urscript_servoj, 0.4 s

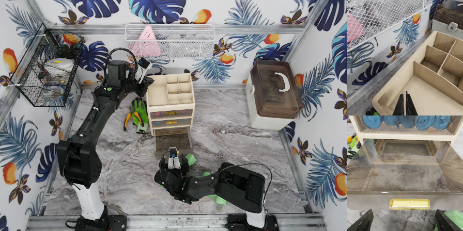R joints 68 113 48 21 56 36, 279 16 54, 91 7 -40, 9 -100 3, 81. L joints -12 111 105 -23 31 19, 530 113 295, 63 -64 -44, -73 -68 -4, 5. Camera -86 26 944, 56 -1 -83, -1 -100 1
servoj([1.1856, 1.9653, 0.8382, 0.3629, 0.9772, 0.6330]) # right
rq_move(36) # right
servoj([-0.2035, 1.9321, 1.8346, -0.4086, 0.5351, 0.3273]) # left
rq_move(241) # left

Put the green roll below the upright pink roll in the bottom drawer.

servoj([1.1875, 1.9378, 0.8342, 0.3322, 0.9817, 0.6373]) # right
rq_move(33) # right
servoj([-0.2020, 1.9497, 1.8238, -0.4664, 0.5281, 0.3219]) # left
rq_move(240) # left
